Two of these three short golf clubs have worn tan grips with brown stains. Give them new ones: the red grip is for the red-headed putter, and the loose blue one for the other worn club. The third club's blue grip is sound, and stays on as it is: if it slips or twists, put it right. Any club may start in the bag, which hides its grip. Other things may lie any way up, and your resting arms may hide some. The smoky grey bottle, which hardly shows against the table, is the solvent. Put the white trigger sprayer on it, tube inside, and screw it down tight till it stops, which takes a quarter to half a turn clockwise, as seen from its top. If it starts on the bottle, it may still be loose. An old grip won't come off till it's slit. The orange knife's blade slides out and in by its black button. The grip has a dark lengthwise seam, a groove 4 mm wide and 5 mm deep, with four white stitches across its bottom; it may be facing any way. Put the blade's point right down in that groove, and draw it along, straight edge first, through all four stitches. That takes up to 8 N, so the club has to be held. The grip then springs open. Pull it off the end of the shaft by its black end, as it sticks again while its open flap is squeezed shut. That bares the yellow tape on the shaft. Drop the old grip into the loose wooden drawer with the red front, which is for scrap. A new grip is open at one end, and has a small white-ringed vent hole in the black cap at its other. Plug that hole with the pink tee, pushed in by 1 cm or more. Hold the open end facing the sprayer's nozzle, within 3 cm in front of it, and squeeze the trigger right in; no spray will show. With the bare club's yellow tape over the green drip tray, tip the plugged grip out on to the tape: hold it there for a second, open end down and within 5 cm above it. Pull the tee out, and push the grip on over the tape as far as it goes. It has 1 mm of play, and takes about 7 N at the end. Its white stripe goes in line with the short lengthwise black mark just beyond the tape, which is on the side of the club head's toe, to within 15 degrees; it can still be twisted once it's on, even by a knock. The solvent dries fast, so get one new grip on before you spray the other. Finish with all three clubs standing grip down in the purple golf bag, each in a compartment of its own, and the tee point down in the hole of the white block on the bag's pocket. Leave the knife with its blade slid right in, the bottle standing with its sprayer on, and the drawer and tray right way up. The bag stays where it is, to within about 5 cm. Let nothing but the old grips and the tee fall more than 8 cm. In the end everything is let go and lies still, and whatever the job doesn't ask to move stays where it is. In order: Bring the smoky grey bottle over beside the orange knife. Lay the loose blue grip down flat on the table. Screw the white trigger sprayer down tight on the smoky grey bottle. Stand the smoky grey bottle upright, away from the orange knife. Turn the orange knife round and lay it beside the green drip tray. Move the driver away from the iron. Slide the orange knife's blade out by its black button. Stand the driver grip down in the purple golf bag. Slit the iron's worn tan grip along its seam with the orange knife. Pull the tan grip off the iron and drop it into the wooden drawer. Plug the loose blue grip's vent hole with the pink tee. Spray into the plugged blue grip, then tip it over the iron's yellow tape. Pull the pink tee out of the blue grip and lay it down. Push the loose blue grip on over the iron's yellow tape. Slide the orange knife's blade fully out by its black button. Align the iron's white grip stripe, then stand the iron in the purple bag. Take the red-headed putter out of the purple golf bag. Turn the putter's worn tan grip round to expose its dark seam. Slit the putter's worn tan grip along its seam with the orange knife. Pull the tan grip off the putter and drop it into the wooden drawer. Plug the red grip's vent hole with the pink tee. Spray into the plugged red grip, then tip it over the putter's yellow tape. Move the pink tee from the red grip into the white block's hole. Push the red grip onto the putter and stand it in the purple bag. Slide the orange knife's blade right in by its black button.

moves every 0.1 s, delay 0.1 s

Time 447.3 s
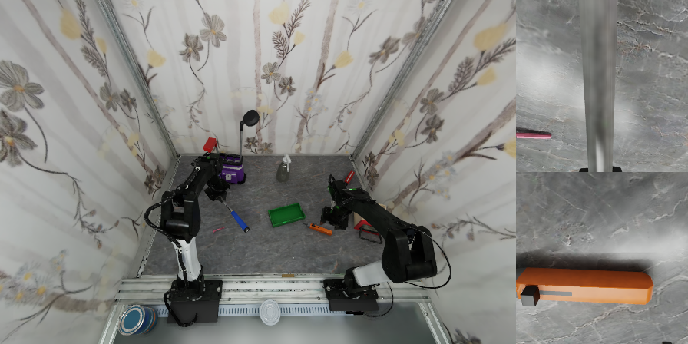C551 R581705342494600499594506466061 L459699369516598495579490560011

R502484502
R501485503
R501487503503500499500
R501488504503500499500
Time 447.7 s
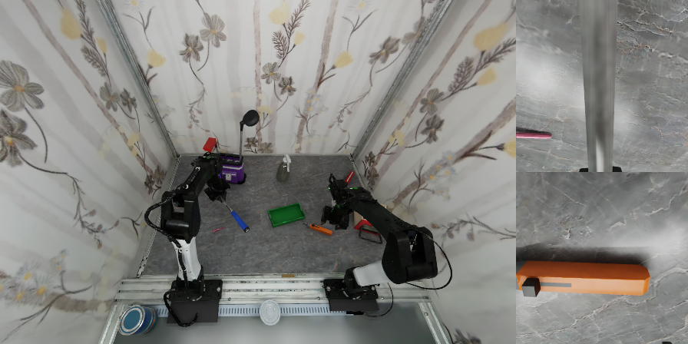C551 R581704341494600498594505465061 L459699369516598495579490560011

R502488504504500499500
R501488504504500499500
R501489505504500499500
R501489505503500499500
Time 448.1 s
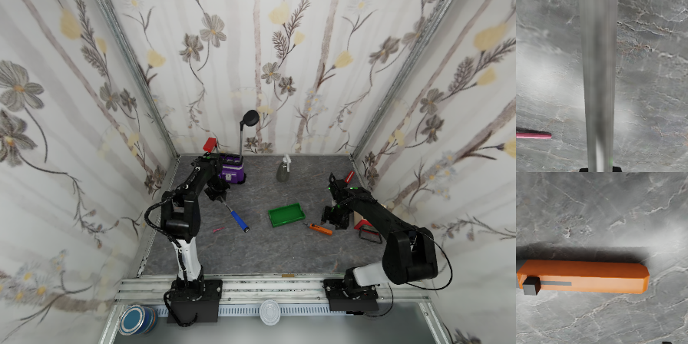C551 R581704341494600499594505465061 L459699369516598495579490560011

R502490504503500499500
R502490504503500499500
R501490504503500499500
R501490504503500499500
R502490504503500499500
R502490504503500499500
R502490504503500499500
R501490505503500499500
R501490505503500499500
R501491504503500499500
R502492503
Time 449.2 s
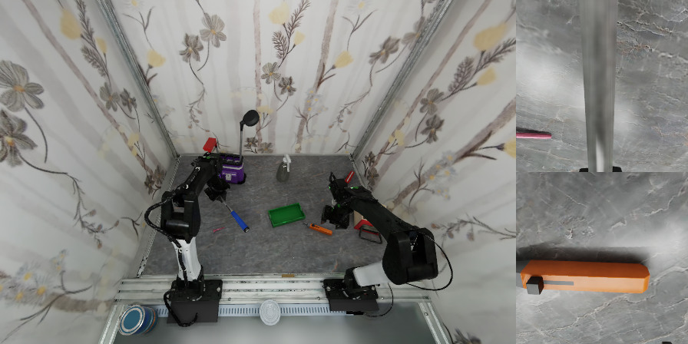C551 R581703342494600499594506465061 L459699369516598495579490560011

R502493503
R501493503
R501493503
R501493503
R501493503
R501493503
R501494503
R501496502
R501498501
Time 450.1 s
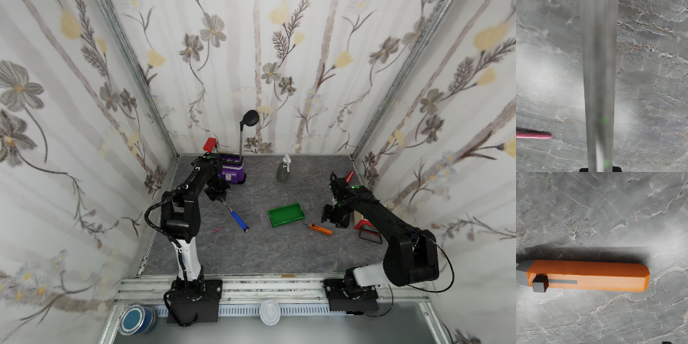C551 R581701342493600501594507465061 L459699369516598494579490560011

hold
hold
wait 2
R497501501506494498494
R493501502511488497494
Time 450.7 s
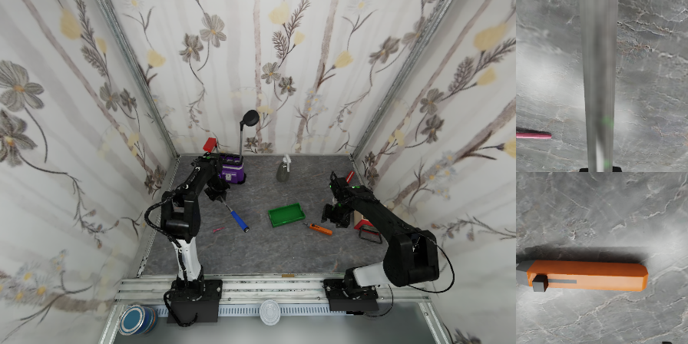C551 R581701342495600502594506466059 L459699369516598494579490560011

R489502503515484496500
R488503504516482495500
R488504506517482495500
R488503509519482495500
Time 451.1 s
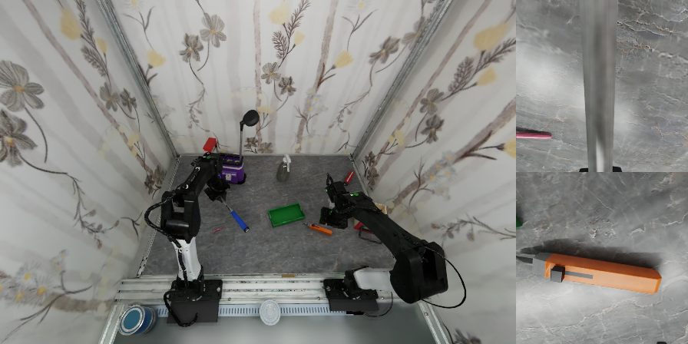C551 R576700341497599516598506483056 L459699369516598494579490560011

R488501509520482495500
R487500510521482495500
R485498511521482495500
R485498511521482496500
